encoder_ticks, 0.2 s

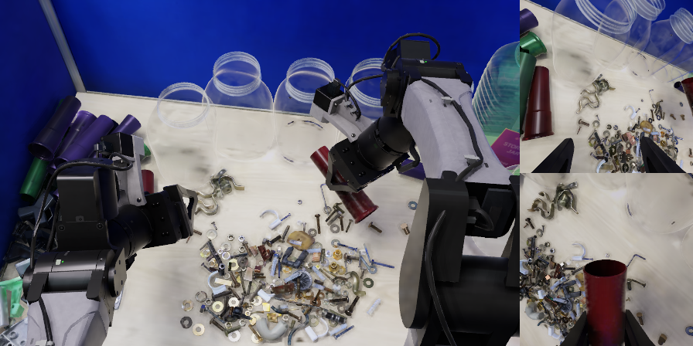R joints 4 106 85 -64 -22 -40, 358 -74 115, 5 39 -92, 71 -66 -24, 31. L joints 11 45 29 -26 23 -15, 265 157 146, 74 -24 -62, 8 -90 44, 63. Camera -86 -17 811, 53 8 -85, 14 -99 0
2093,3255,3019,1320,1796,1589,31,2170,2564,2382,1757,2304,1875,63

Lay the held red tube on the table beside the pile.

2112,3239,3048,1276,1707,1674,0,2071,2465,2340,1783,2255,1702,63
